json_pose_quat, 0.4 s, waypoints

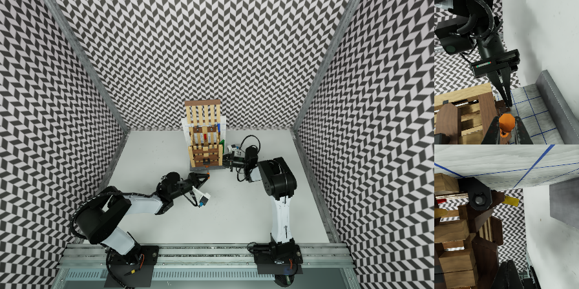R 417 -51 118, 21 98 -5, -9 -3 -100, 0. L 303 -2 135, 55 -80 -23, 0 27 -96, 12. Camera -113 -59 887, 63 1 -77, 0 -100 -1
{"right": {"position": [0.417, -0.051, 0.118], "rotation": [0.688, -0.717, 0.106, -0.046], "gripper": 0.000}, "left": {"position": [0.303, -0.002, 0.135], "rotation": [0.229, -0.172, 0.764, -0.578], "gripper": 0.012}}

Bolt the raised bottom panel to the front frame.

{"right": {"position": [0.417, -0.051, 0.117], "rotation": [0.689, -0.716, 0.103, -0.045]}, "left": {"position": [0.289, -0.001, 0.138], "rotation": [0.229, -0.168, 0.760, -0.585], "gripper": 0.000}}
